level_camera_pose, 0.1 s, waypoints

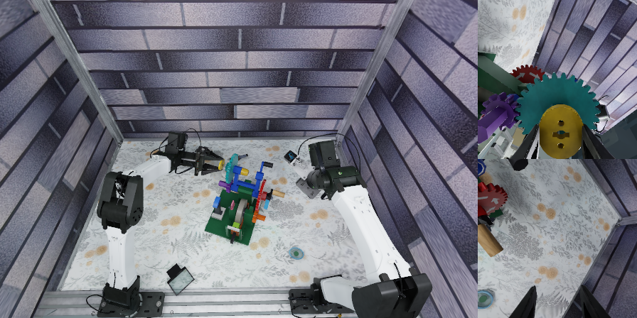R 234 646 435, 2 83 55, 70 -41 59, 46. L -76 706 550, 99 13 -9, 15 -89 43, 43. Camera 903, 0 78 63, 100 0 0
R558662359502583555570459559046 L481677387599513491515411543043

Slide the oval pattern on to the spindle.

R558662359503583555570459559047 L481677387599512490515410542000
